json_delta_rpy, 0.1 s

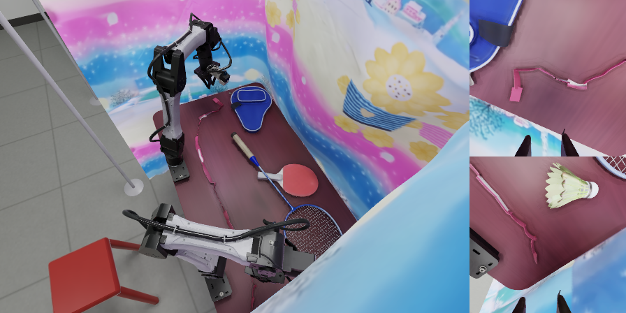R 137 -323 178, 6 -3 -100, 79 -61 7, 22. L 252 454 170, 3 -14 -99, -87 -49 4, 22. Camera 17 -389 956, 20 49 -85, 92 -39 0

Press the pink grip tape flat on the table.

{"right": {"position": {"x": 0.4, "y": 0.0, "z": 0.0}}, "left": {"position": {"x": 0.0, "y": 0.3, "z": -0.3}}}
